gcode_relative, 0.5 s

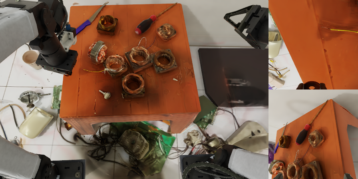R 373 -291 201, 73 43 -53, -4 -75 -66, 68. L 306 204 69, -1 0 -100, -25 -97 0, 19. Camera 23 8 615, 37 -3 -93, -4 -100 2

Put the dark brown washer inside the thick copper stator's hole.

T1 G91 G1 X0.0 Y0.0 Z0.0 A0.0 B0.0 C0.0 S68.3
T2 G91 G1 X-4.5 Y-55.2 Z26.7 A-0.3 B-0.2 C-5.8 S14.7
